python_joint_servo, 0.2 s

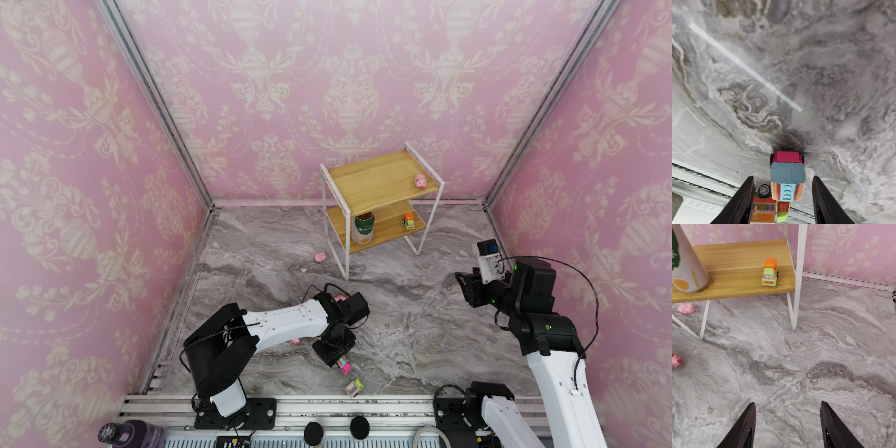R joints -4 46 53 -43 -16 -12, 266 -281 259, 79 21 -58, 26 -97 0, 47. L joints -57 98 61 -52 11 -99, 130 44 44, -16 -11 -98, 66 -75 -2, 43. Camera -101 42 906, 63 1 -77, 0 -100 -1
right.servo_j([-0.074, 0.811, 0.921, -0.756, -0.282, -0.206])
right.gripper.move(0.047)
left.servo_j([-0.995, 1.714, 1.064, -0.913, 0.199, -1.721])
left.gripper.move(0.043)

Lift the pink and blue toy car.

right.gripper.move(0.048)
left.servo_j([-1.012, 1.751, 1.055, -0.869, 0.199, -1.719])
left.gripper.move(0.042)
